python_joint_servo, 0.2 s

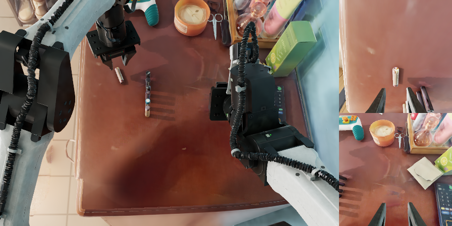R joints 14 66 30 -5 11 9, 327 -184 120, 76 -1 -64, -1 -100 1, 31. L joints -21 145 132 -83 4 -42, 428 50 47, -12 -3 -99, 36 -93 -1, 30. Camera 10 -6 732, 39 -8 -92, -4 -100 7
right.servo_j([0.236, 1.158, 0.532, -0.089, 0.191, 0.151])
right.gripper.move(0.031)
left.servo_j([-0.374, 2.529, 2.311, -1.448, 0.072, -0.736])
left.gripper.move(0.030)

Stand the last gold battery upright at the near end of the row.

right.gripper.move(0.030)
left.servo_j([-0.365, 2.583, 2.318, -1.437, 0.096, -0.714])
